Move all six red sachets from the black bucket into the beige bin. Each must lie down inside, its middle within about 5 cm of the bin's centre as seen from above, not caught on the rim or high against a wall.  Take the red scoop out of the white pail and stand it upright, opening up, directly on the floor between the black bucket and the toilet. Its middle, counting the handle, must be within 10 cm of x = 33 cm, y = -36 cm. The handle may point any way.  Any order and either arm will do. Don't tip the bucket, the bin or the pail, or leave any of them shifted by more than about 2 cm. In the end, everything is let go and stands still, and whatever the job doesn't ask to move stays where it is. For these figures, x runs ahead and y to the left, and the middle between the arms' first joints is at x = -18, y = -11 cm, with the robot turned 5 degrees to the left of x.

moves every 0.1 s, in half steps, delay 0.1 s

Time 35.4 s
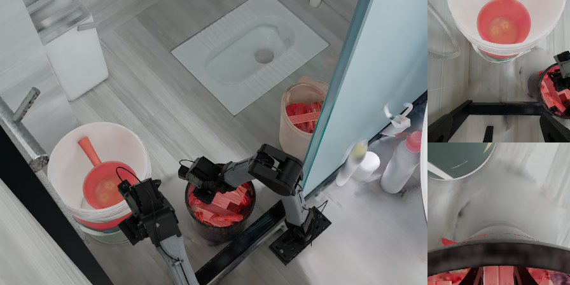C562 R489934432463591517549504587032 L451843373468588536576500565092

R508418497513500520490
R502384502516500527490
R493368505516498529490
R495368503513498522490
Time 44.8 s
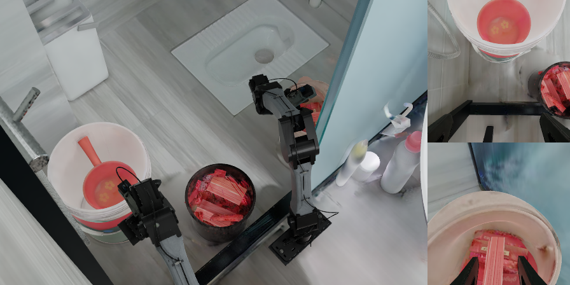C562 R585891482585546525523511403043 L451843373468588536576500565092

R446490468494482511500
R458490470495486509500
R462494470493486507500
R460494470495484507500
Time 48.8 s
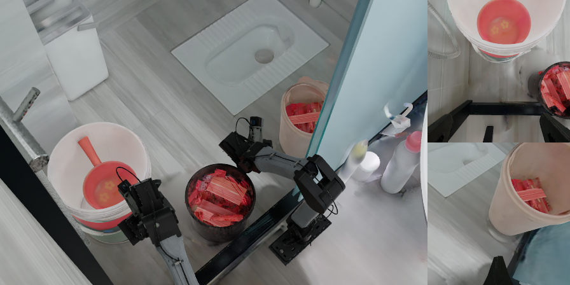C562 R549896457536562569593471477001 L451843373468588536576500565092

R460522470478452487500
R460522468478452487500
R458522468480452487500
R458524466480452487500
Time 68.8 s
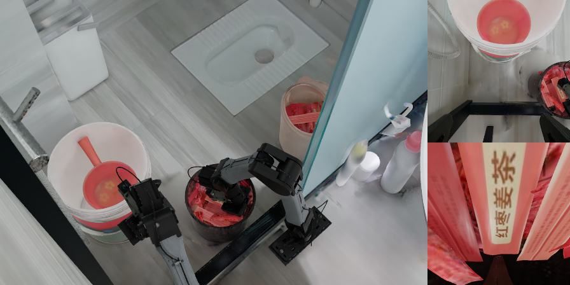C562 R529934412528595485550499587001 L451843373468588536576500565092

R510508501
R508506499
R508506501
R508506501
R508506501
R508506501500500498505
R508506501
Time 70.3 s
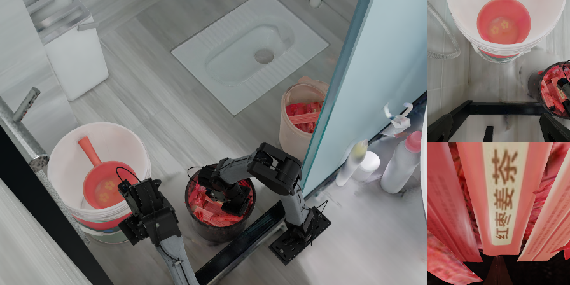C562 R529934412530594484549499587001 L451843373468588536576500565092

R449500529
R439498534505500507500
R432498537507500509500
R432498535507500509500
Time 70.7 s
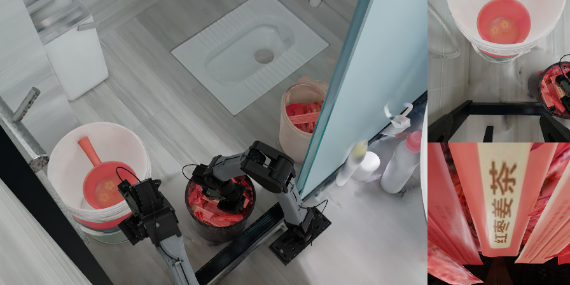C562 R526934414533593482549499587001 L451843373468588536576500565092

R443486530508500515500
R454472526511502520500
R458454522513502524500
R452436523516500531500
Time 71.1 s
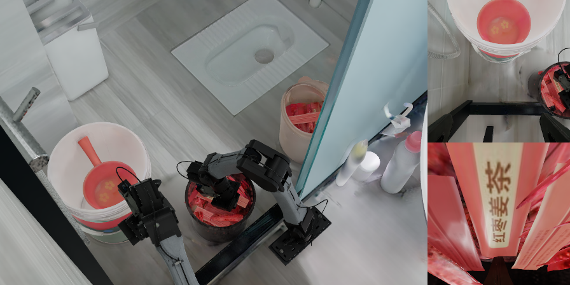C562 R521934417530594484549499587001 L451843373468588536576500565092

R459436520519500537500
R467446516520500541500
R483456506520500541500
R492458503519500539500
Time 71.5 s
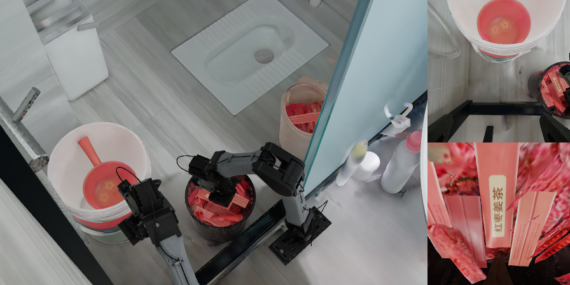C562 R515927420511599494549499587001 L451843373468588536576500565092

R492466501512500528500
R494474501506500515500
R494484501501502508500
R492486501501502506500
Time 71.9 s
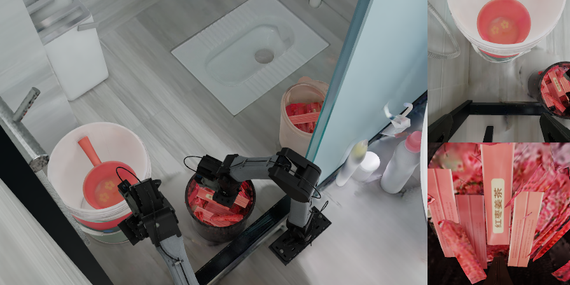C562 R514925420500600500549500587001 L451843373468588536576500565092

R492486503501502506500
R492484503501502506500
R492486503501502506500
R492488501
R496494501
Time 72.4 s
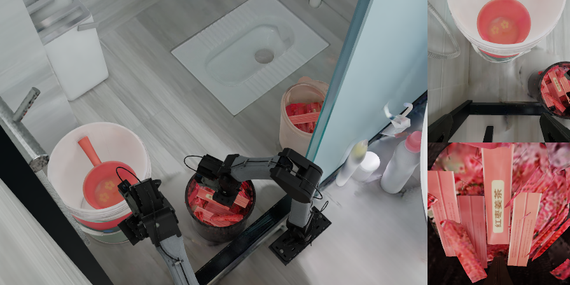C562 R514923420498600501549500587001 L451843373468588536576500565092

R496496501
R496496501
R498496502
R496496501
R496496501
R496498499
R496498501
R498498502
R498498502
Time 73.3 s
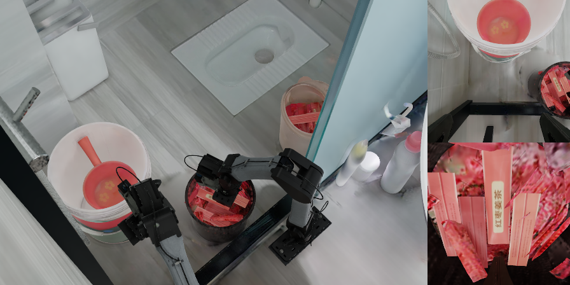C562 R514923420498600501549500587001 L451843373468588536576500565092

R498498502
R482504510508500515540
R467510516514500528540
R467520516517498535529
R485532506514498530512
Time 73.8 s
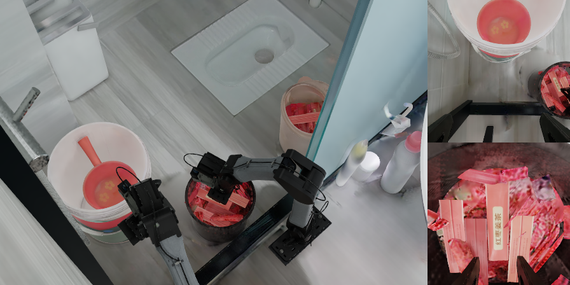C562 R506922424483598509549501587044 L451843373468588536576500565092

R489538505512498528505
R487538504514498528500
R490538503512498526500
R496540499511498522500
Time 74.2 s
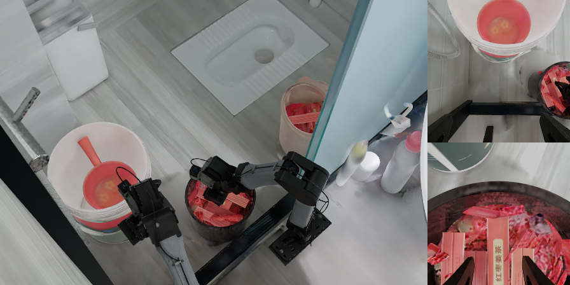C562 R498924429459589520549503587052 L451843373468588536576500565092

R507548495503498507500
R518560490497498493500
R520560489494498489500
R520548489495498489500
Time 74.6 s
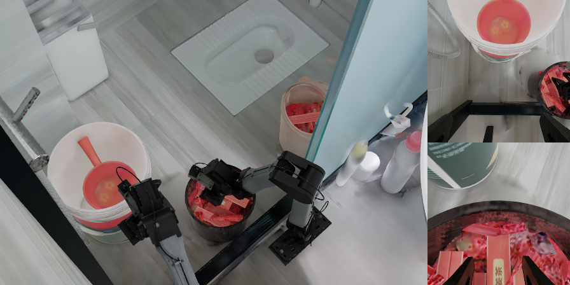C562 R494927430450583524548504587052 L451843373468588536576500565092

R520544489495498489500
R516542490497500492500
R515544492497498492500
R513544492497500492500
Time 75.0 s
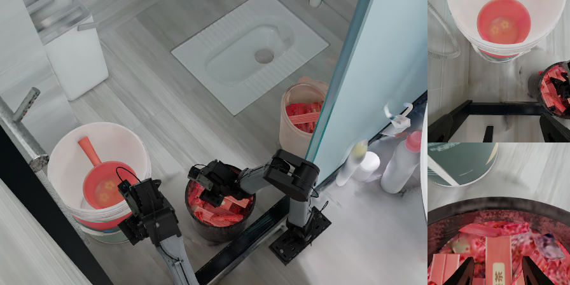C562 R493930430451584523548504587052 L451843373468588536576500565092

R515540492497498492500
R515532492497500493500
R515526492499498494500
R516524490499498494500
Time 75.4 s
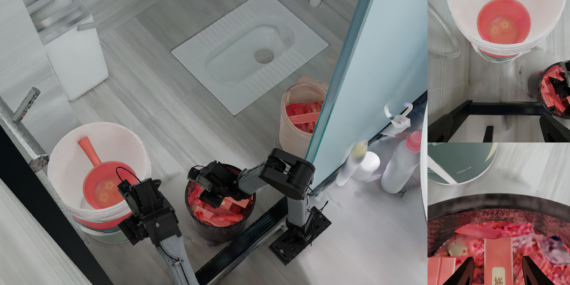C562 R493932431451584523548504587052 L451843373468588536576500565092

R518526490497498493500
R518526490497500493500
R518524490497500493500
R515518492
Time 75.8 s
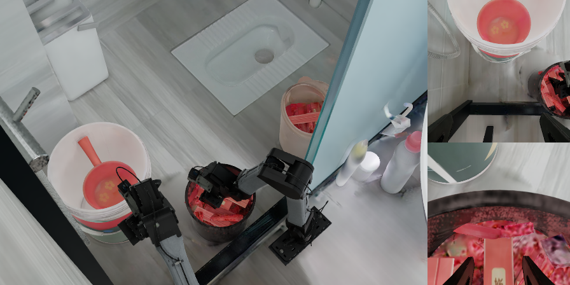C562 R494933430452585522548504587052 L451843373468588536576500565092

R509510495
R507506497
R505506497
R505506497
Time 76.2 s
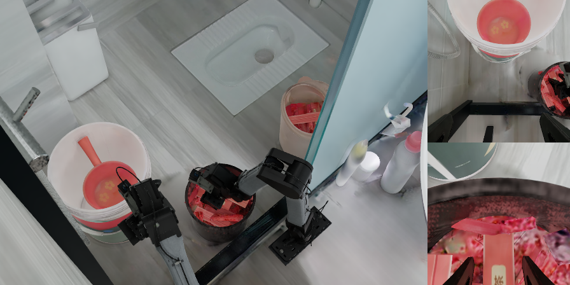C562 R495934430453585522548504587052 L451843373468588536576500565092

R505506497
R505506497
R505506497
R505506497
R505506497
R505506497
R505504497
R504504499500500498470
R505504497498500498470
R506504499501500496486
R506504499501500496491
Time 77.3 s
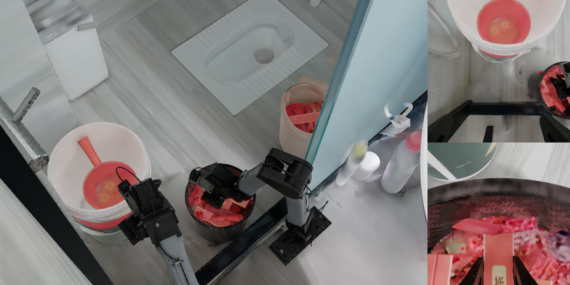C562 R494934430452585522548504588032 L451843373468588536576500565092

R506504499500500498491
R504504501500500498491
R506504499
R504504499
R502490500502500502490
R500478502503500505490
R502446500510500516490
R500416502515500524490
R489384506518500531490
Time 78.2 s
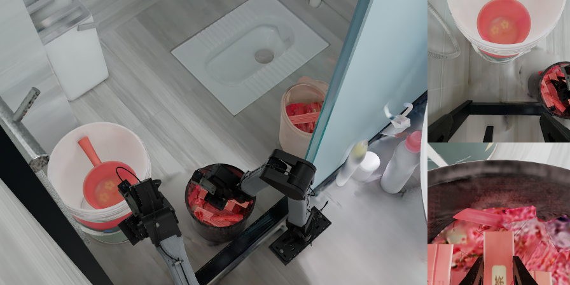C562 R498933428453585522548504587032 L451843373468588536576500565092

R476360515521500537490
R471352516519500535490
R476354515516500529490
R471386516513500524490
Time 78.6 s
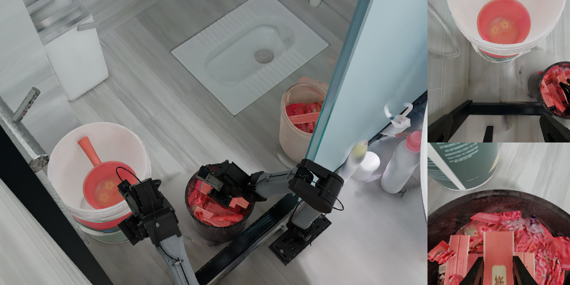C562 R500919427446580526548504588032 L451843373468588536576500565092

R456402524514500526490
R458424522513500522490
R465434519511500520490
R465434521511500520490
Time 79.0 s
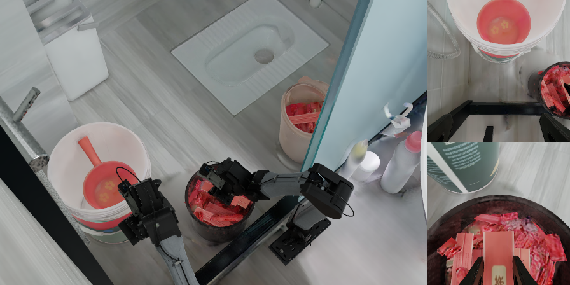C562 R500914427444579527548504588032 L451843373468588536576500565092

R465434521511500520490
R469442516510500518490
R480464509506500511490
R491484505503500507490
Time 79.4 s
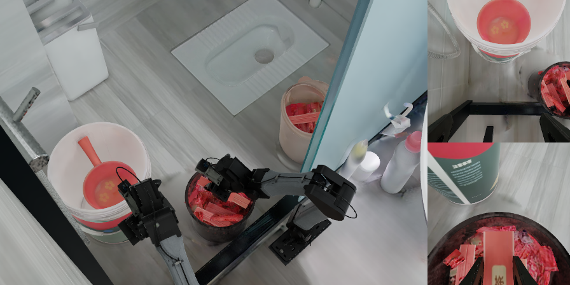C562 R496907429439574530548504588032 L451843373468588536576500565092

R495494503
R498496502
hold
hold
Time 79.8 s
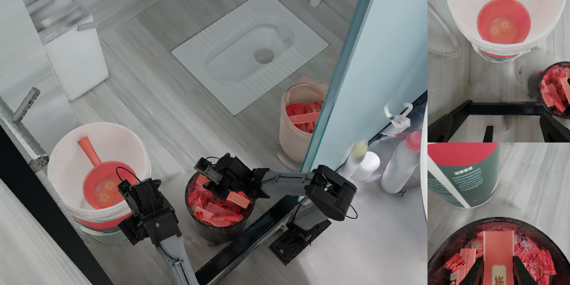C562 R495906430438572530548504588032 L451843373468588536576500565092

R516492514504516501490
R534484529508532501490
R551482542510546499490
R564492546508552497490
R572500549507556495490
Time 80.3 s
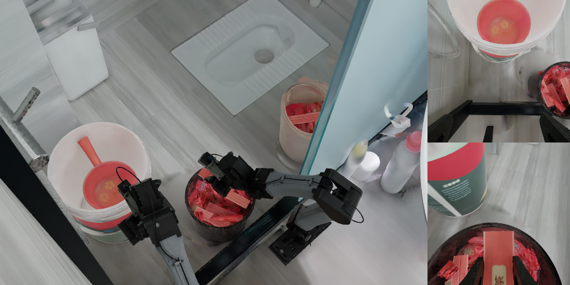C562 R499900434440568543559501581032 L451843373468588536576500565092

R576502549507558495490
R578504548507560495490
R580502550507562495490
R580500550508562497490
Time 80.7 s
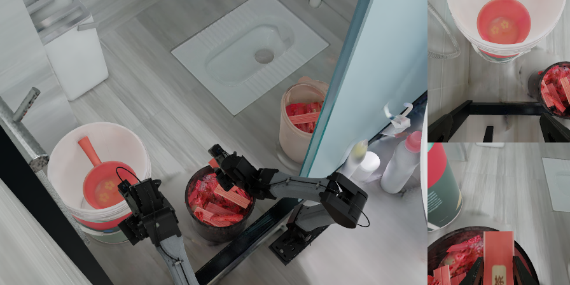C562 R508897441453565560577497563032 L451843373468588536576500565092

R579492554510562497490
R577486554512562500490
R573480553512562500490
R571476553514562502490
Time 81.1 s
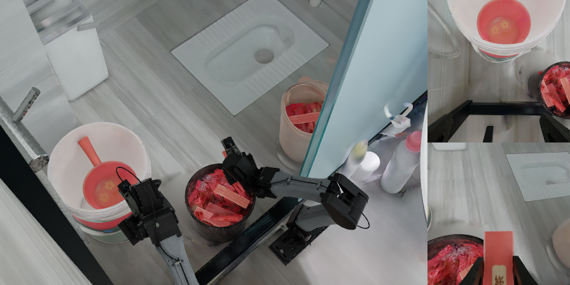C562 R519895447473563573592493539032 L451843373468588536576500565092

R571480553512562500490
R573484551512562500490
R574484549512562500490
R574482547514560500490
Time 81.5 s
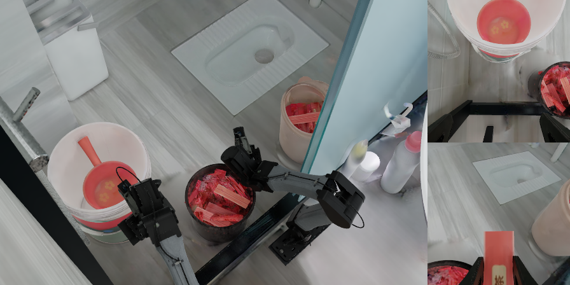C562 R529891454495558581599493511032 L451843373468588536576500565092

R572482547514560498490
R572482545514560498490
R570482544516560498490
R571480543516560500490
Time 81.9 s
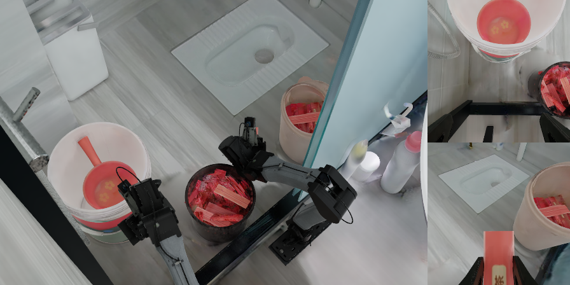C562 R539887460519553582598492482032 L451843373468588536576500565092

R571480543516558500490
R569478542518558501490
R567480540518558499490
R567480540518558499490
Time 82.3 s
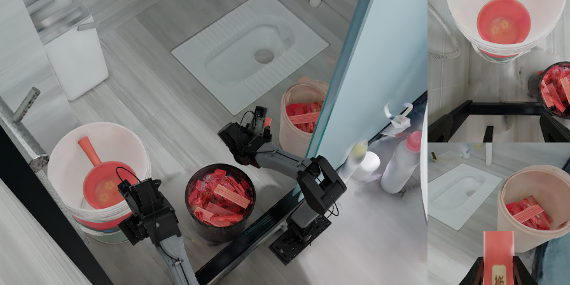C562 R549883466542549576589494455032 L451843373468588536576500565092

R567480540520558499490
R560480535522558501490
R552484530524556501490
R541488526526556502490
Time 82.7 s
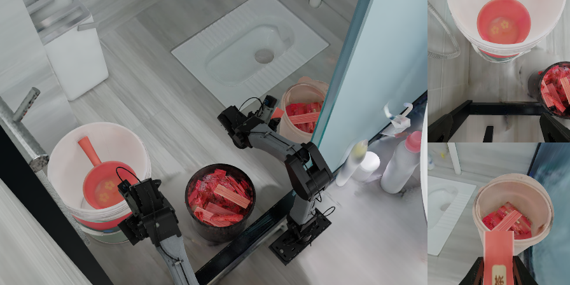C562 R558879470563545563573494432032 L451843373468588536576500565092

R537492524528556502490
R544494533532554501490
R557496541535550499490
R573502543531538494490
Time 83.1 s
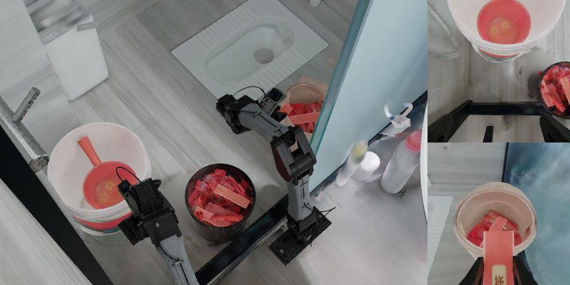C562 R564877473579541545551497414032 L451843373468588536576500565092

R581508542524528489490
R583510538512520484490
R563510527501512480490
R562518521494514475490
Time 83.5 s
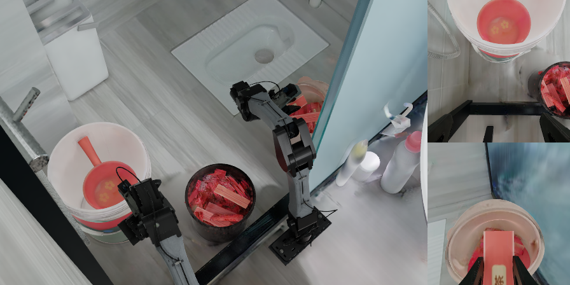C562 R576878479586536536534512407032 L451843373468588536576500565092

R570526522492516473490
R583532528496522473490
R564522519497516477490
R546538515499510480490
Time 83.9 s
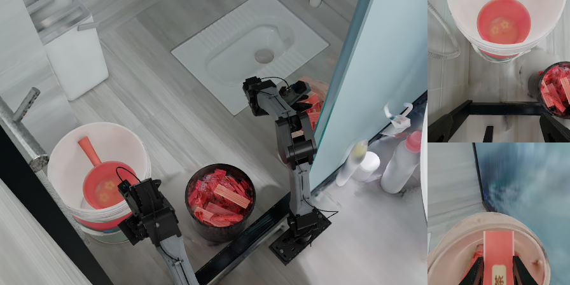C562 R587881482592529527525508404032 L451843373468588536576500565092

R536556513501506482490
R535570507495506481490
R533580495481506491490
R525576492478506501490
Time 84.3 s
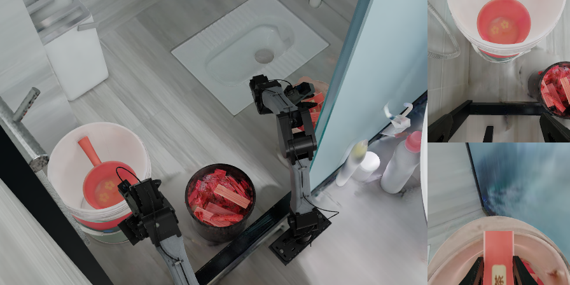C562 R591886486594524525521515404032 L451843373468588536576500565092

R517568492479504507490
R514564490480504509490
R513562492480504511490
R511568492478506515490
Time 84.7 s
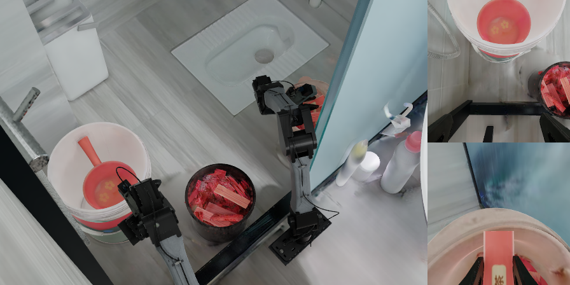C562 R593891487594527523519515403032 L451843373468588536576500565092

R511574492477506519490
R511578492477506521490
R510584487474506525490
R510590487474506527490
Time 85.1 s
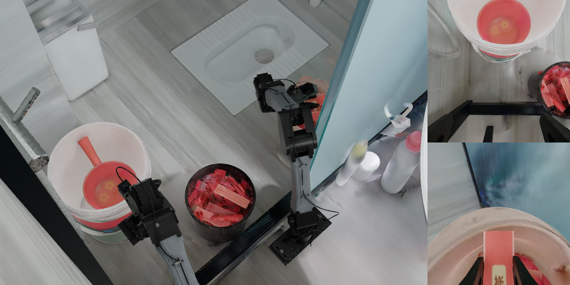C562 R593891489593529522518517403032 L451843373468588536576500565092

R510596485472506528490
R509596483472504524490
R507594481473504522490
R509566481477502509490
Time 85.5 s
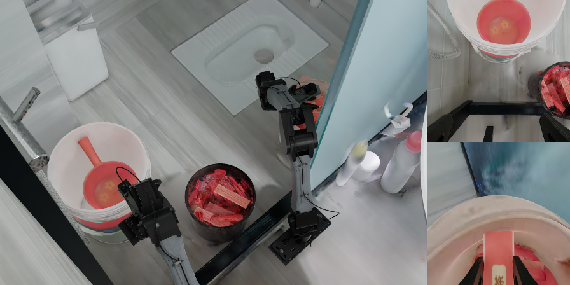C562 R593897489590540520515515402032 L451843373468588536576500565092

R511540481482502501490
R509534483484502498490
R510532483484502498490
R508528485486500496490
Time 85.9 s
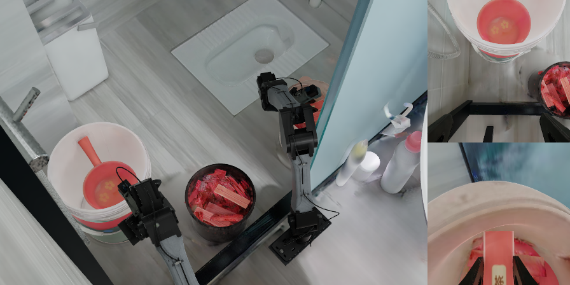C562 R593900489588543518513513402032 L451843373468588536576500565092

R506518487490500497490
R503508490494500497490
R503504496
hold
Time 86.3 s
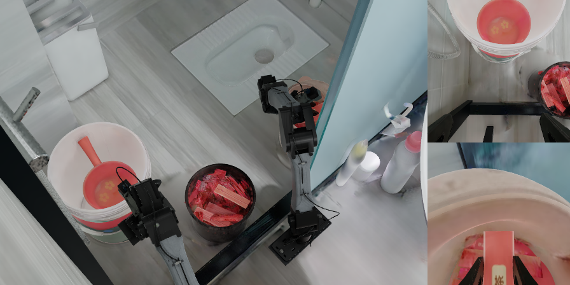C562 R594903487589544516513509401032 L451843373468588536576500565092

hold
hold
hold
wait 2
R500482502504500501514
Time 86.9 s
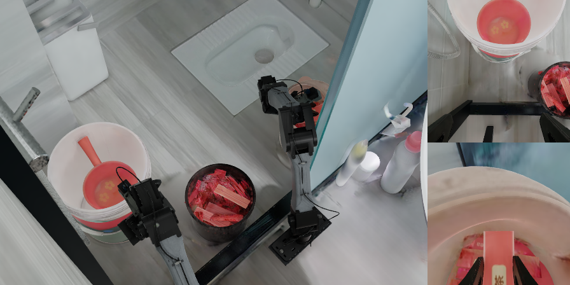C562 R594903487589544515513508401032 L451843373468588536576500565092

R500468502508500501511
R485456492512496504507
R471442480513492506500
R450432469513484508500
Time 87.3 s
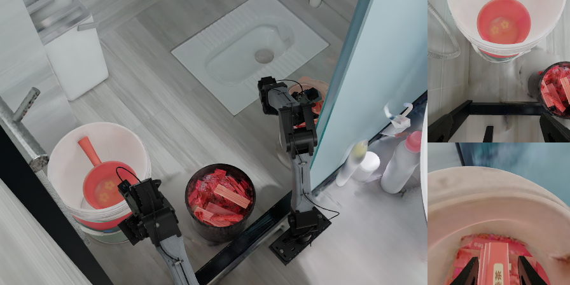C562 R594903485589543515513506401043 L451843373468588536576500565092

R428428467512478512500
R434444478510482512500
R430460480504480515500
R428470478500480516500
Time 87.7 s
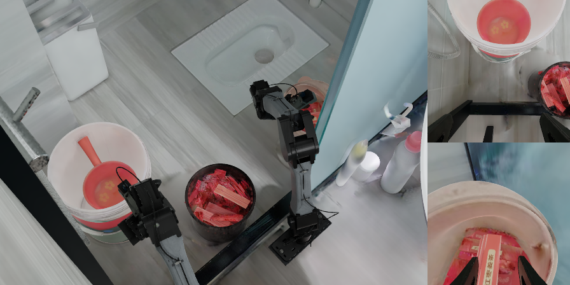C562 R587895480587544523522508403043 L451843373468588536576500565092

R423472477497478518500
R441472486502484516500
R451474487502486514500
R454476485500486514500
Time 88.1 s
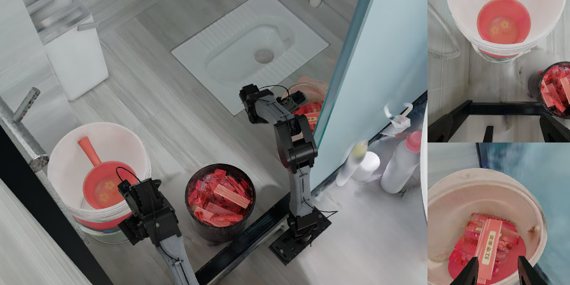C562 R579893477582549529530506405043 L451843373468588536576500565092

R449476487500486514500
R453476489502486512500
R461478490502488512500
R465476491502490512500
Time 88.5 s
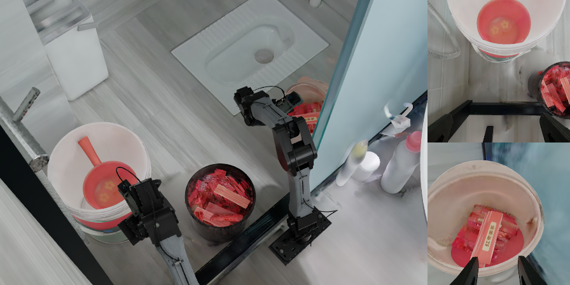C562 R574892475580551532535503406043 L451843373468588536576500565092

R467476491502490512500
R465476493505490511500
R465476493505490511500
R471478492505492511500
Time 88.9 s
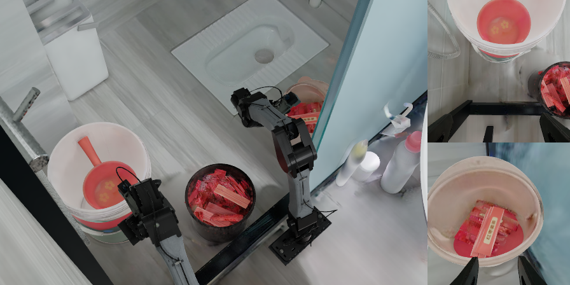C562 R571892474578553533538502407043 L451843373468588536576500565092

R477478495505494511500
R480480495505496511500
R482480497505496509500
R482480497507496509500
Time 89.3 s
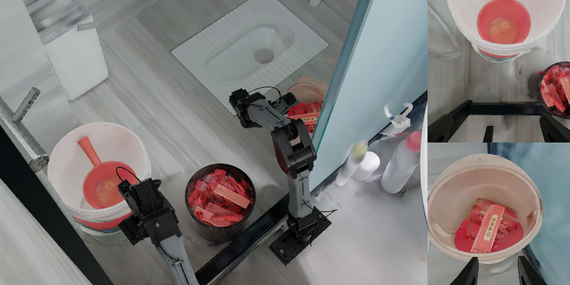C562 R570892474577554534539502408043 L451843373468588536576500565092

R482480499507496509500
R484482500505496509500
R490490501503498505500
R496496501
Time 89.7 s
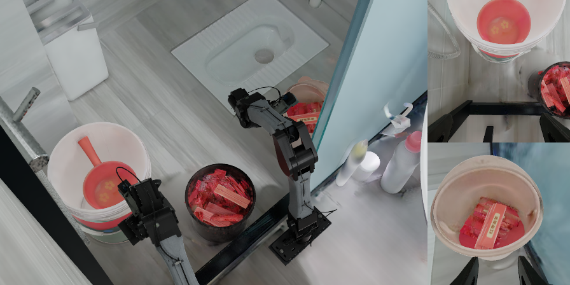C562 R568890473575556536540505409043 L451843373468588536576500565092

R498498502
R498498502
R500496502
R500496502
R500498502
R500496502
R500496502
R500498502
R500498502
hold
R487502490498484502509
R473506478494468501509
R467514461484456498505
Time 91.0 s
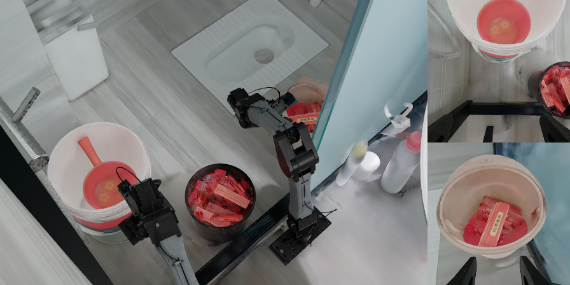C562 R567889474572556541544509410049 L451843373468588536576500565092

R468524453475450492500
R470534453471450490500
R468536453469448489500
R468536453471448490500
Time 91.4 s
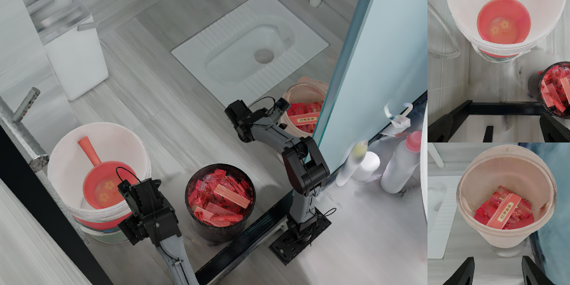C562 R561889469560558555564507424052 L451843373468588536576500565092

R468536453471446490500
R466538453473446490500
R466540455473446490500
R464542452473446490500
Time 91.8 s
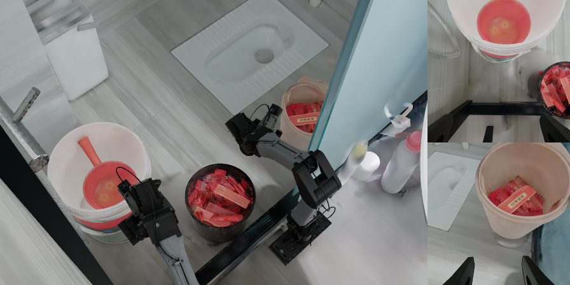C562 R555891464544562565582501443052 L451843373468588536576500565092

R464542452473444490500
R462542454475444490500
R462542454475444490500
R460544452475444490500
